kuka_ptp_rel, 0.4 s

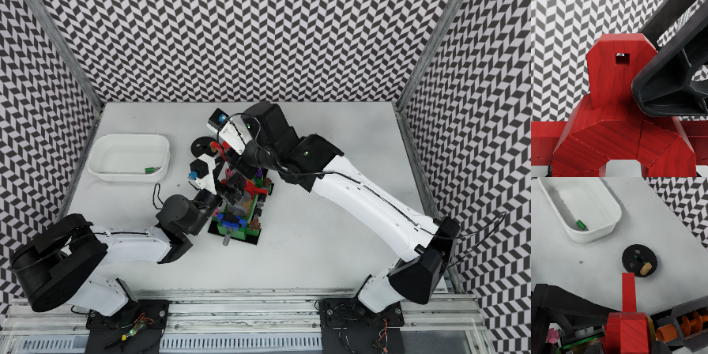R joints 48 88 93 -40 1 -16, 304 27 311, 54 59 -60, 82 -54 22, 27. L joints -48 87 26 72 -13 -7, 309 28 241, 81 -55 20, -58 -80 17, 64. Camera -119 -39 880, 52 -1 -85, -1 -100 1

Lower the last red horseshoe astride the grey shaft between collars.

R: PTP_REL {A1 -0.09, A2 0.49, A3 0.42, A4 0.62, A5 -0.21, A6 -0.34}
R: GRIP(26.8)
L: GRIP(23.1)
